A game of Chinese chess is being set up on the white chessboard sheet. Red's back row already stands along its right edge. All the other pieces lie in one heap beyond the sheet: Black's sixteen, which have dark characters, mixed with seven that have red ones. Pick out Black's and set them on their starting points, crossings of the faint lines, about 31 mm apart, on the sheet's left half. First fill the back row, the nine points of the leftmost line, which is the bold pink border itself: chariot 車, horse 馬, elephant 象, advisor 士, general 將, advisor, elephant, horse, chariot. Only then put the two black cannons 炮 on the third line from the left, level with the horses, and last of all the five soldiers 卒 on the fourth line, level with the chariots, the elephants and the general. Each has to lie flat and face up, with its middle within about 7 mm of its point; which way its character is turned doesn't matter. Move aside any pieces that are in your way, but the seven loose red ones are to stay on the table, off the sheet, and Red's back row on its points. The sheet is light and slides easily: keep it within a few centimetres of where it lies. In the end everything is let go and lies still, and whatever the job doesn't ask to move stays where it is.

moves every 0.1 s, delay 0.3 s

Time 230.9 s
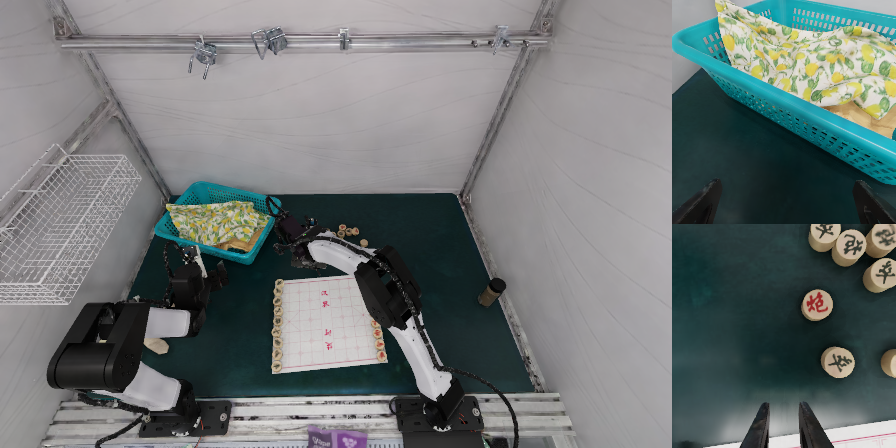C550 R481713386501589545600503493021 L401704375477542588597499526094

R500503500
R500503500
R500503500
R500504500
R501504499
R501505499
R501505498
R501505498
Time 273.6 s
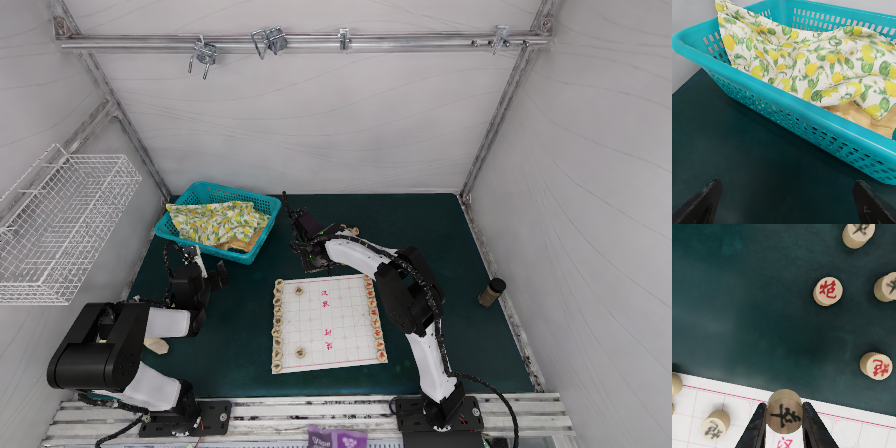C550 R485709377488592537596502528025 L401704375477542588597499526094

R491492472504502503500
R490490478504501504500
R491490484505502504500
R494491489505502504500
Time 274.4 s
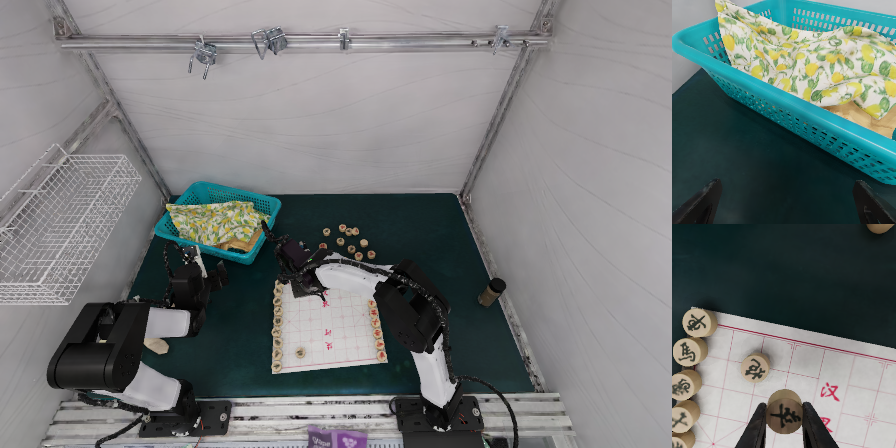C550 R480712360487593536596502528025 L401704375477542588597499526094

R499491502504501503500
R500494501503501502500
R500497500503501501500
R501500499
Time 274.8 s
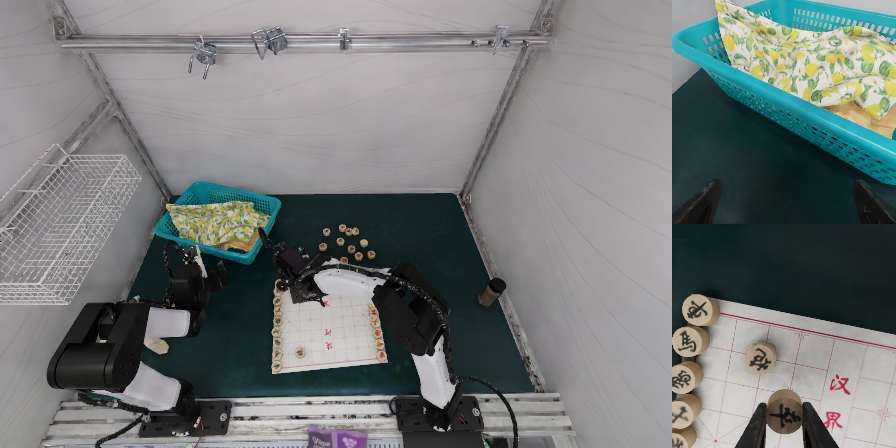C550 R479713358487592536596503528025 L401704375477542588597499526094

hold
hold
R500497501
R500497501
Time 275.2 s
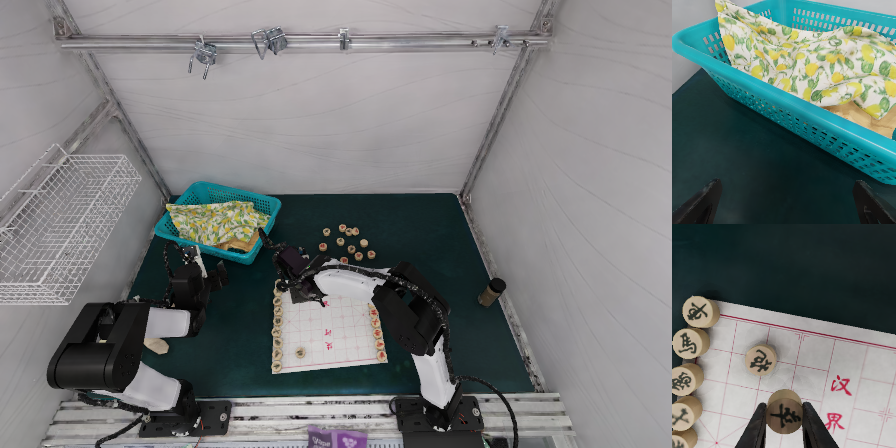C550 R479714358487592536596503527025 L401704375477542588597499526094

R500496500
R499495500
R499494501
R499493502
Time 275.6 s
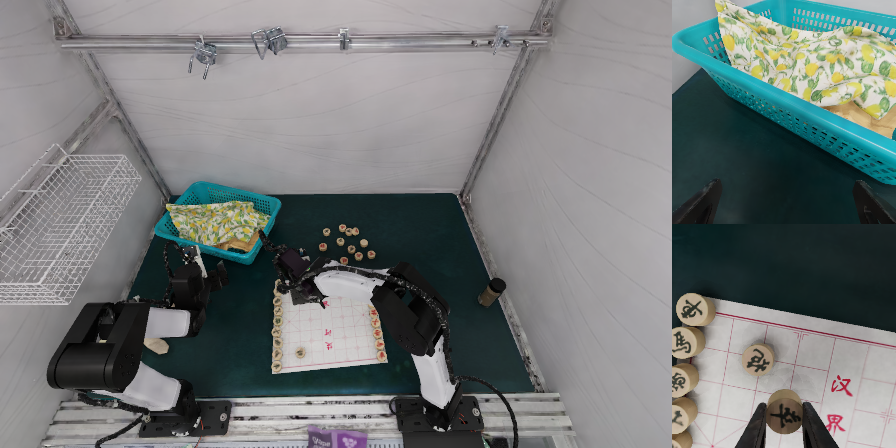C550 R479715357487592537596502527025 L401704375477542588597499526094

R500494501
R500497501
hold
hold
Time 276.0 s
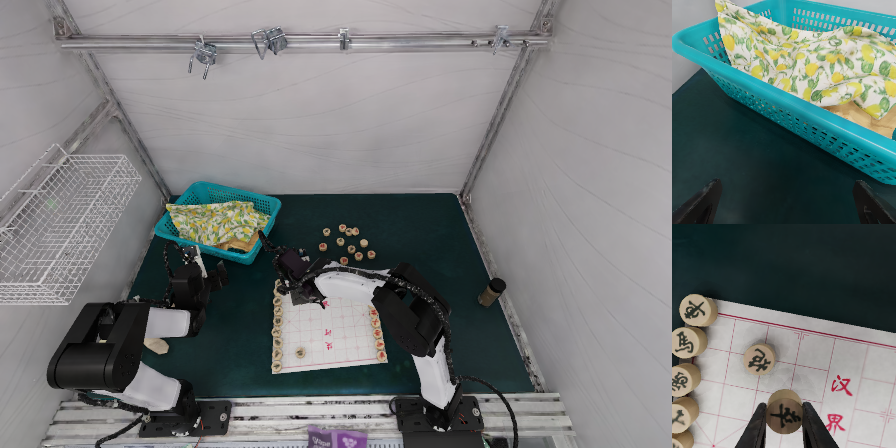C550 R479714357487591538596503527025 L401704375477542588597499526094

hold
R502506499498500498500
R503512498497500497500
R504516497497500496500
R504521496496500495500
R505523496496500494500
R506524496495500494500
R505521496496500495500
R504517497497500496500
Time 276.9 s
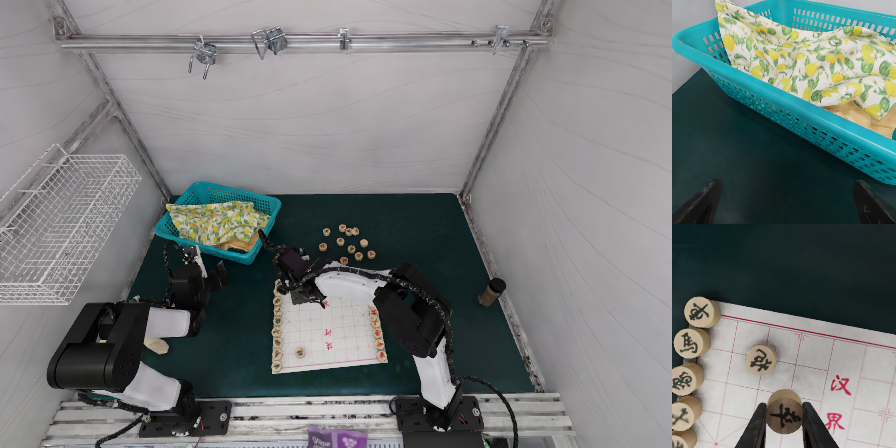C550 R479714357487591538596503527025 L401704375477542588597499526094

R504515497497500496500
R504515497497500496500
R504515497497500496500
R504515497497500496500
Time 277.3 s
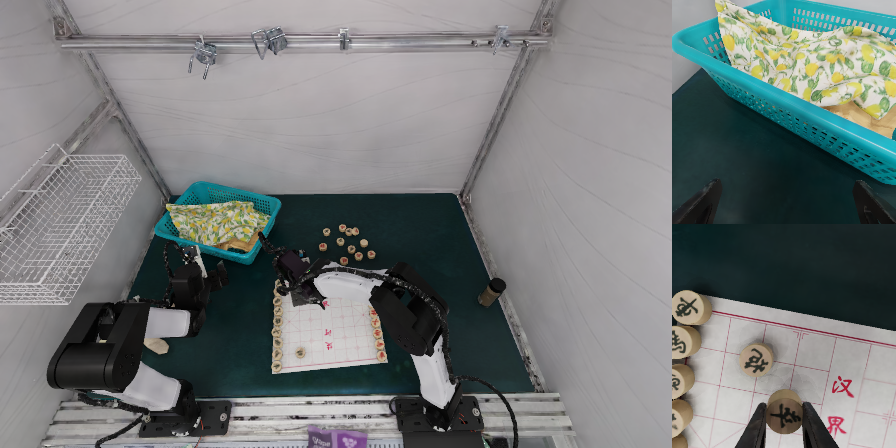C550 R479715357488592537596502527025 L401704375477542588597499526094

R503513497497500497516
R502507498498500498516
R501502499499500499511
hold
hold
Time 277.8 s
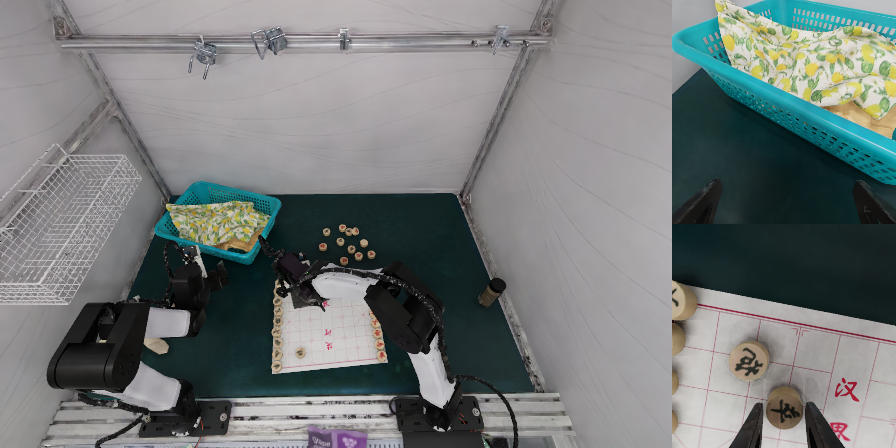C550 R480719357491593536596500527034 L401704375477542588597499526094

hold
R497489502502500502500
R495478503503500505500
R494464506505500507494
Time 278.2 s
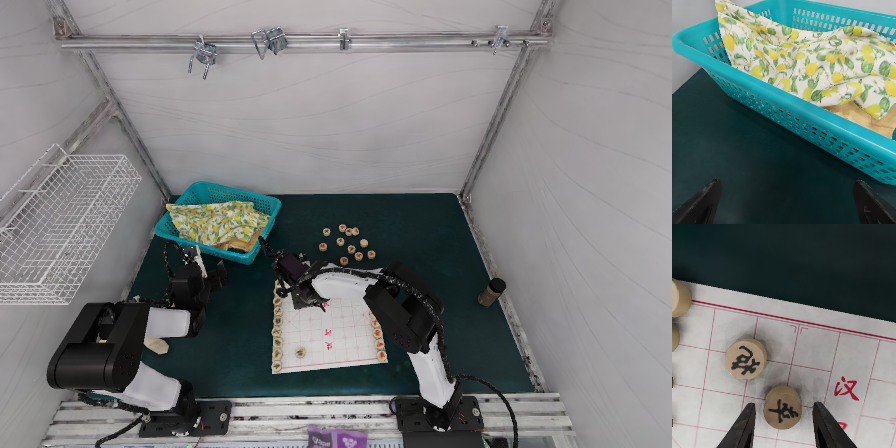C550 R480719356491593535596499527040 L401704375477542588597499526094

R492451508507500509494
R498446517507500509500
R505448525506501507500
R516461532504502504500
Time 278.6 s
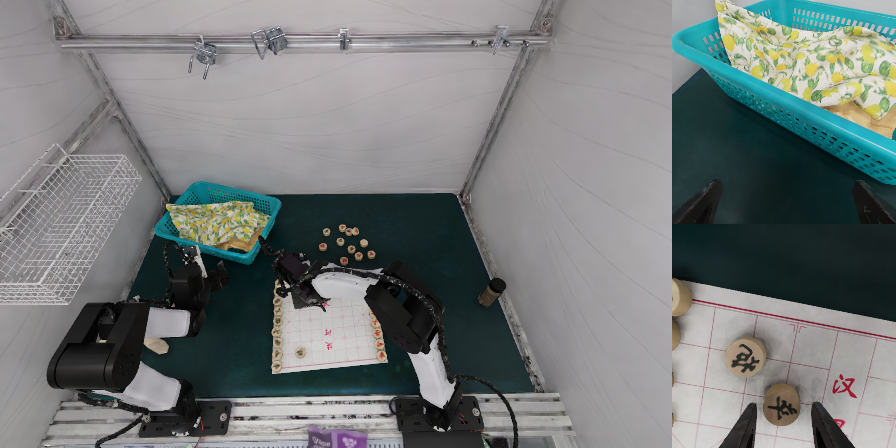C550 R480718356491593535596499527036 L401704375477542588597499526094

R524472535502502502500
R526478533
R516482522
R514485522501498502500
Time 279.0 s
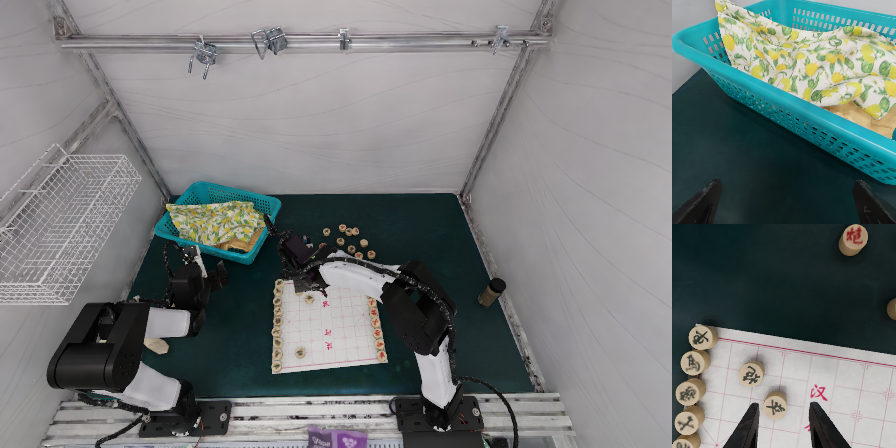C550 R483706365488590541597503523035 L401704375477542588597499526094

R514488525
R518489532501499502500
R516493528
R517499526500499500500
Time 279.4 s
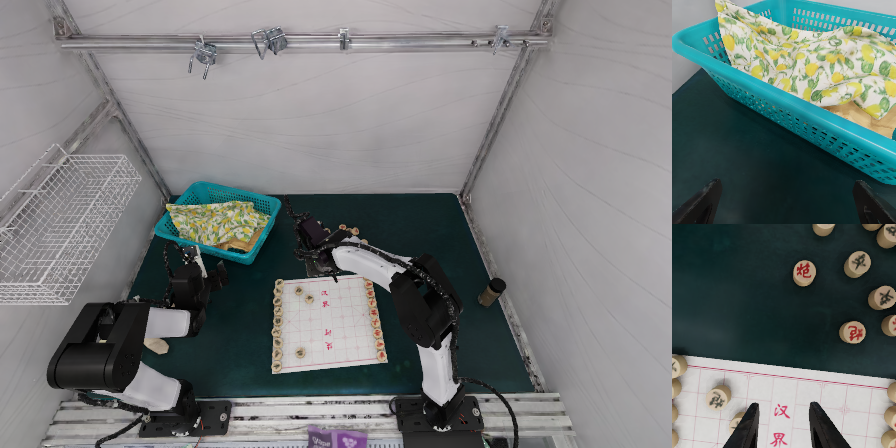C550 R490702374490590542598502520035 L401704375477542588597499526094

R517502526
R519501532500498501500
R516499527
R517501527501499501500
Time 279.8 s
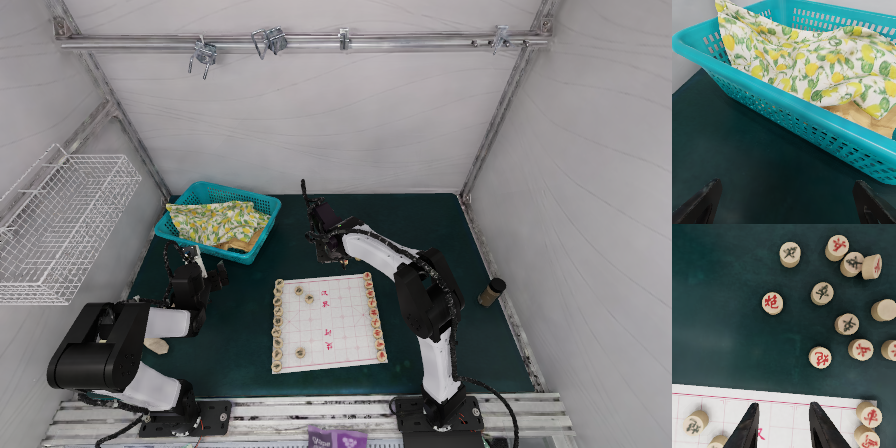C550 R498701383491590543599502517035 L401704375477542588597499526094

R516503527
R516505530501498501500
R514504525
R511504521501499502500
